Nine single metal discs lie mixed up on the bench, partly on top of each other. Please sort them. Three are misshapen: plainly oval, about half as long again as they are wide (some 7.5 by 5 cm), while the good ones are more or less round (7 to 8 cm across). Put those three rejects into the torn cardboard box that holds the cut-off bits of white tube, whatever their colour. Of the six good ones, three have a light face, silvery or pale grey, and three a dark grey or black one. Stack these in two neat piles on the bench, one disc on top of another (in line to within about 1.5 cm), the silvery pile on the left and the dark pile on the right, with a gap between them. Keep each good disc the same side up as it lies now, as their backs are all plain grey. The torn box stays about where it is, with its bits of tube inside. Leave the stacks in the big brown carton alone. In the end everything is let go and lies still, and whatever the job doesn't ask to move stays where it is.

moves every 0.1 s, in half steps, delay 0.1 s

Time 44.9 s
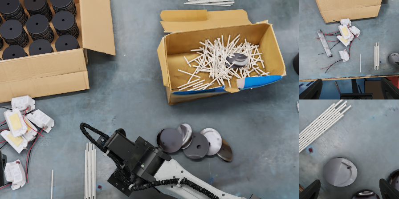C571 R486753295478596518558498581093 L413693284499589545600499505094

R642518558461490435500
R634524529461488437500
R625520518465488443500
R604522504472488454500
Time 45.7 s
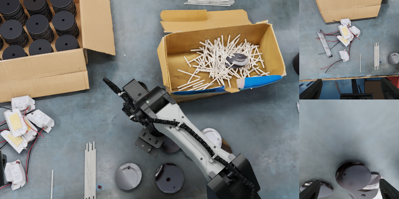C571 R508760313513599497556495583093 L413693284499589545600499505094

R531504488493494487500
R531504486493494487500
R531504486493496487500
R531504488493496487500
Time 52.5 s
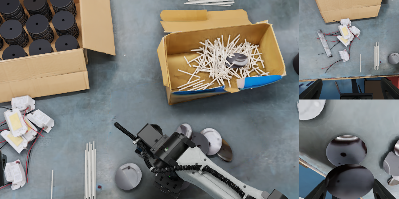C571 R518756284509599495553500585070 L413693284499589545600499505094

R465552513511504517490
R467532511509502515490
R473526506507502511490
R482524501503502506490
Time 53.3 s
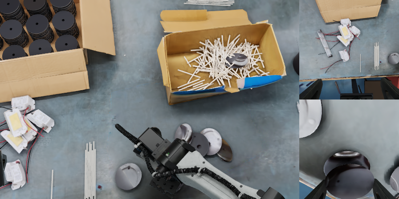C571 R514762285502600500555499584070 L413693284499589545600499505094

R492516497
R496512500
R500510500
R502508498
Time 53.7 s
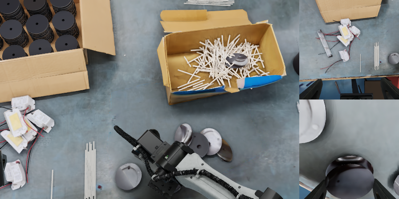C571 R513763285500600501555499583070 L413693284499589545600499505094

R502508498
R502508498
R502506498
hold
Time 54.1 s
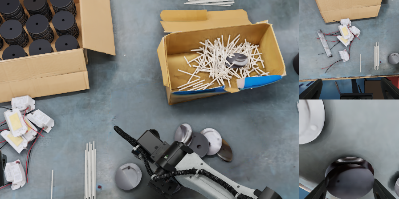C571 R513764285501600500555499583070 L413693284499589545600499505094

hold
hold
hold
R502498500500500500518
R500498500500500500518
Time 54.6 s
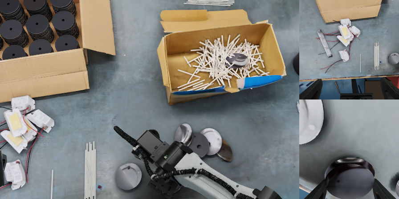C571 R513764285501600500555500583071 L413693284499589545600499505094

R500498500500500500516
hold
hold
hold
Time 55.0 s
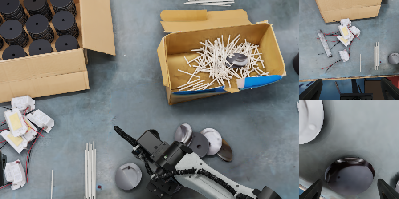C571 R513764285501600500555500583087 L413693284499589545600499505094

R502480500
R502462500
R500450500500500500507
R498438502502500500507
R510436531505490506500
R523438560509482513500
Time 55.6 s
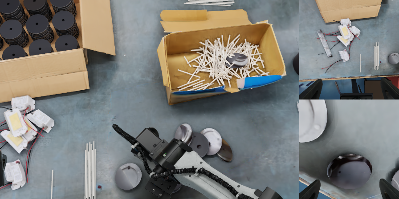C571 R513761285502600499555500584093 L413693284499589545600499505094

R536446599514466523500
R547452632519454534500
R541462638521448538500
R523468632525446540500
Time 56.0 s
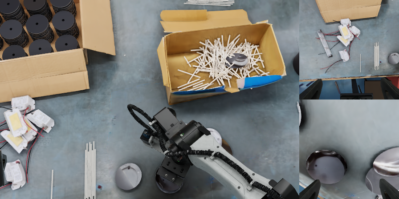C571 R520759298495600499546503589093 L413693284499589545600499505094

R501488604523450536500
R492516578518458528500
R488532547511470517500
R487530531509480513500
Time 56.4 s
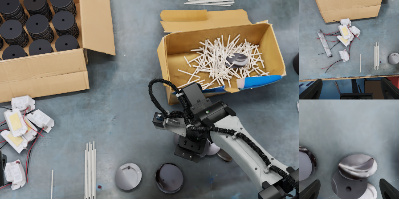C571 R524759311481598503529503596093 L413693284499589545600499505094

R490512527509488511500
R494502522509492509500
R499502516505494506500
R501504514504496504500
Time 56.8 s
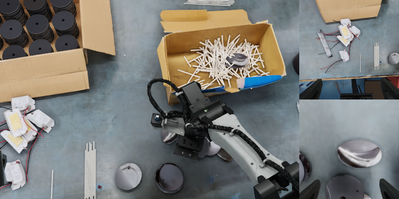C571 R522761313478597504523501597093 L413693284499589545600499505094

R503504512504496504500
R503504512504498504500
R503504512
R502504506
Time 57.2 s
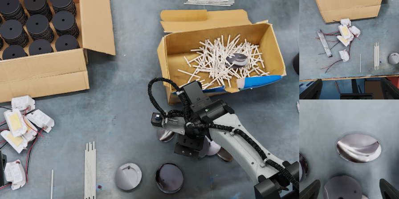C571 R522761314476597505522500598093 L413693284499589545600499505094

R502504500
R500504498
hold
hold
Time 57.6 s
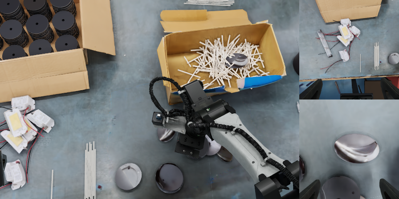C571 R523761315475597506522500598093 L413693284499589545600499505094

hold
hold
R500482500500500500479
R500464500500500500479
R500450500500500500489
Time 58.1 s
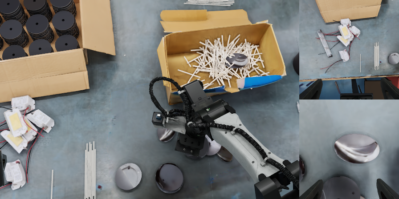C571 R523761315475597506522500598079 L413693284499589545600499505094

R500436502
R487432507505532510500
R477434510508562519500
R467438515514590527500
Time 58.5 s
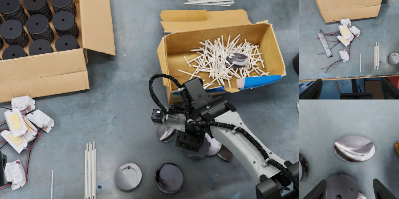C571 R522759315475597506527501596073 L413693284499589545600499505094

R458438527523606532500
R451442538533614533500
R448446546542618531500
R455452555548624528500
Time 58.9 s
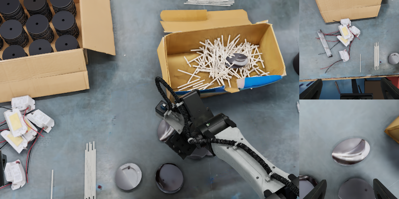C571 R519759314473594521567502574073 L413693284499589545600499505094

R463452559554628525500
R475456560558630521500
R485466557561630517500
R502492550557624511500
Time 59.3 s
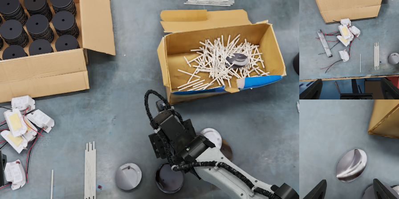C571 R512759316487586549595497530073 L413693284499589545600499505094

R511510543554620504500
R511496539546588506500
R514480531538558505500
R518466522528534502500
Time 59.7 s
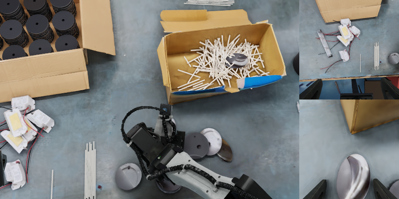C571 R510766320513577562599496484073 L413693284499589545600499505094

R515470517520522498500
R511472513516516497500
R509474513514512495500
R507474513514510495500
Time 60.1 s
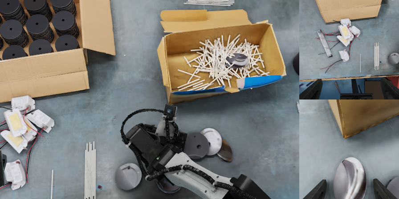C571 R512765321517575564597499476073 L413693284499589545600499505094

R505474512514510495500
R503476510512508497500
R502480506508506497500
R502490500504502496500
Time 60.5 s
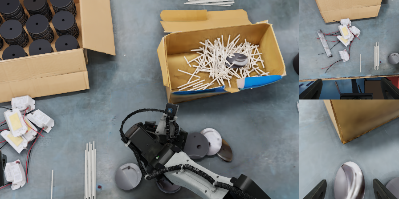C571 R513763323520572567596500472073 L413693284499589545600499505094

R500494498
hold
hold
hold
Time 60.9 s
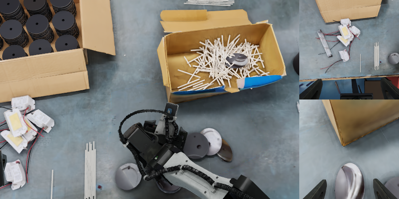C571 R513762323521570568596499471073 L413693284499589545600499505094

hold
R498508496
R499516492
R499522492
R501526492
R504528494
R504528496
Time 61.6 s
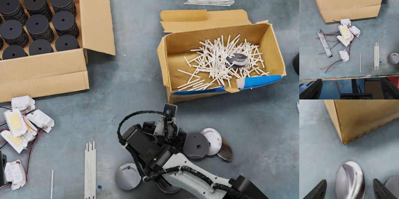C571 R512763322521570568596499472073 L413693284499589545600499505094

R504524496
R504520496
R504518496
R502518498
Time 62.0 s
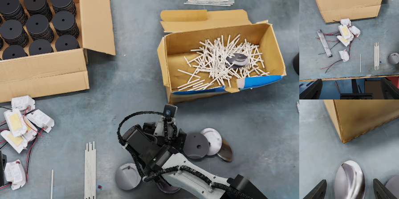C571 R512764322522571568596498472073 L413693284499589545600499505094

R502516498
R502514498
R500508500
hold
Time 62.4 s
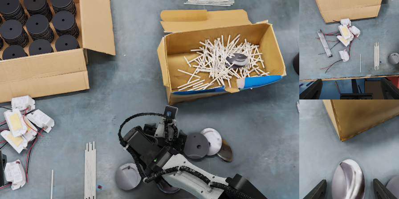C571 R513766321522571568596498472073 L413693284499589545600499505094

hold
hold
hold
hold
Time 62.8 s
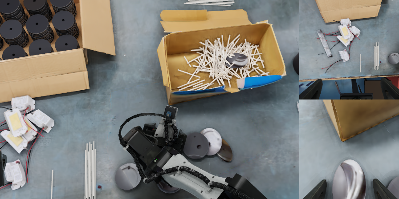C571 R512766322521570568596499471073 L413693284499589545600499505094

R502502498500500500460
R500502498500500500460
R502502498500500500460
R502500498500500500460
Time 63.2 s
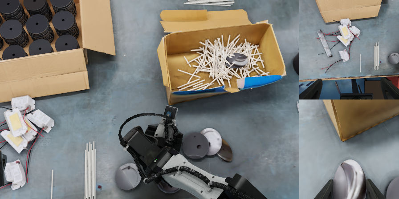C571 R512766322521570568596499471052 L413693284499589545600499505094

R502500498500500500460
R502500498500500500460
R502476498
R502452498
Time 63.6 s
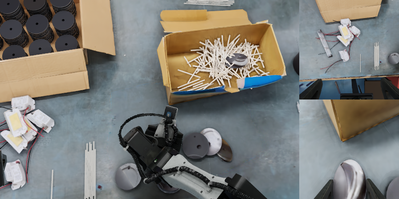C571 R512766322521570568596499471052 L413693284499589545600499505094

R502432498
R500412500
R488376495500498502490
R475344492502496506490
R465310483501490508490
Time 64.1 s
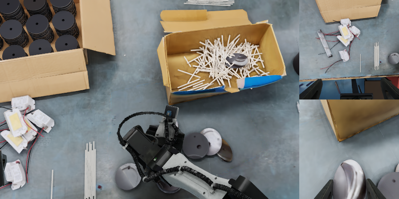C571 R513761321524571566596495471052 L413693284499589545600499505094

R464294471497488508490
R499300488494484503490
R535316509490482501490
R585368541484480497490
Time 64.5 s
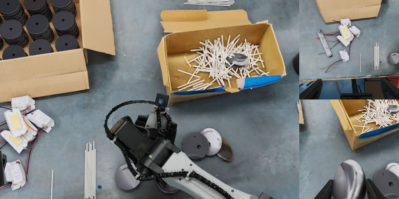C571 R506735321516571569597501477052 L413693284499589545600499505094

R620410574484478495490
R635444593484474495490
R625456596486468497490
R604454597490462501490
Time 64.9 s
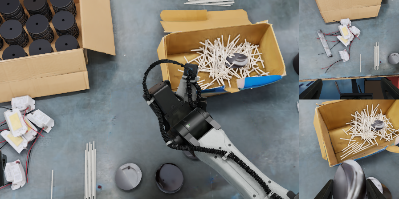C571 R526728333517577561598495479051 L413693284499589545600499505094

R590446602496458506490
R583442613501458508490
R585456619500458506490
R587480615496460504490
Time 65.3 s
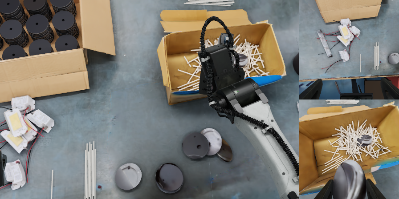C571 R547723350510580559599495490051 L413693284499589545600499505094

R589492610492460501490
R581518593490462501490
R572542582490464501490
R542576554490468501490
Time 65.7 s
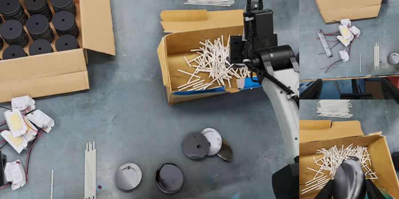C571 R565726370505582557600494499051 L413693284499589545600499505094

R517594536492470501490
R496588522498476502490
R488574527506480504490
R485556535512486505490
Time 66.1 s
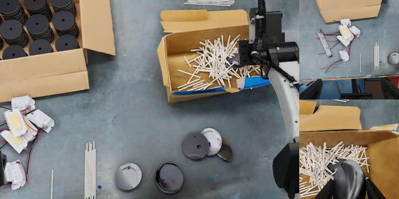C571 R571744373502587549599493508051 L413693284499589545600499505094

R485544539516488505490
R487526535516490505490
R487514531514490505490
R488498529513490507490
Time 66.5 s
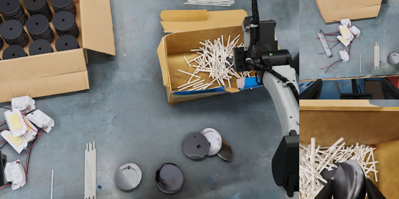C571 R571754374501587549599493509051 L413693284499589545600499505094

R488490525511490507490
R490488519510490505490
R489488517508490505490
R491490515508490505490
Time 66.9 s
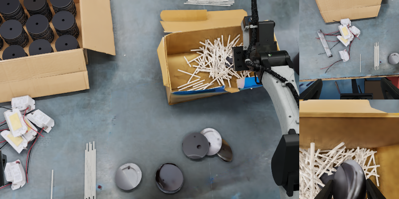C571 R570755375501586551599493510051 L413693284499589545600499505094

R491490515508492505490
R491490513506492504490
R493494509504494502490
R496496506
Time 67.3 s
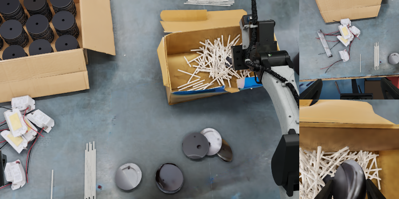C571 R569754377498585553599495513051 L413693284499589545600499505094

R500492506
R500490506
R502490506
R502490506
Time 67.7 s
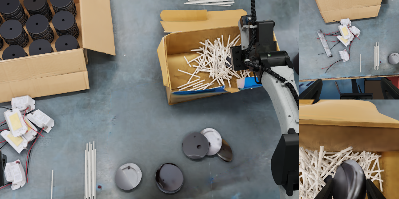C571 R568755377496585553599495514051 L413693284499589545600499505094

R502490504
R502494502
hold
hold
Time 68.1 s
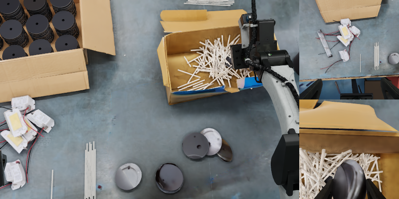C571 R568754378496584554599495514051 L413693284499589545600499505094

hold
R502504496
R502504496
R502504496500502500518
R502504496500502500518
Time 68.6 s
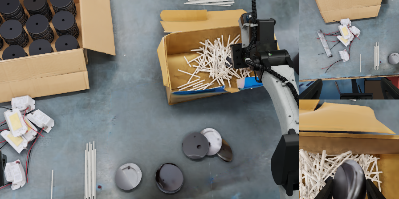C571 R568753378496584554599495514052 L413693284499589545600499505094

R502504496500502500516
R502504496
R500504496
hold
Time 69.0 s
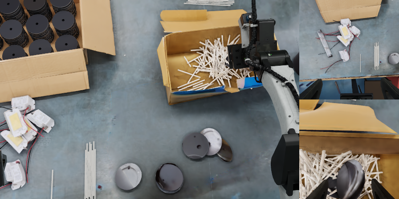C571 R568754378496584554599495514068 L413693284499589545600499505094

R500470498
R500438500
R500416500
R500402500
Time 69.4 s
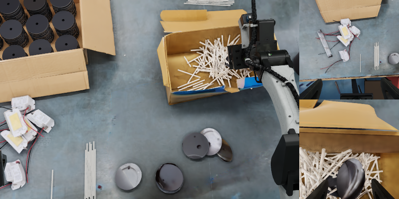C571 R568752378496584554599495514068 L413693284499589545600499505094

R500398480
R497402460490500501500
R479408416484498499500
R459404384484494499500
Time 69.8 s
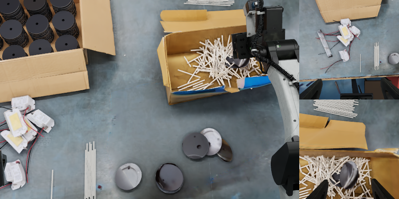C571 R568737379496582557599495514068 L413693284499589545600499505094

R440428351476486496526
R419430341474478494526
R409444342473470490514
R413466338467466487500
